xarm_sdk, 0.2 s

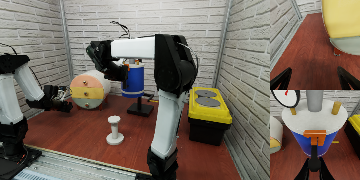R 293 -76 294, 88 -12 -46, -13 -99 1, 18. L 368 367 60, 85 26 -46, 19 -96 -19, 92. Camera -350 -300 462, 92 24 -32, 25 -97 0
right.set_servo_cartesian([293.1, -75.6, 294.4, 178.7, -62.4, -6.6])
right.set_gripper_position(165)
left.set_servo_cartesian([368.5, 366.7, 59.6, -157.8, -59.9, -8.3])
left.set_gripper_position(850)

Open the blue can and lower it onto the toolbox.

right.set_servo_cartesian([294.8, -75.7, 299.1, 180.0, -63.5, -8.2])
right.set_gripper_position(0)
left.set_servo_cartesian([368.5, 366.7, 59.7, -157.8, -60.0, -8.3])
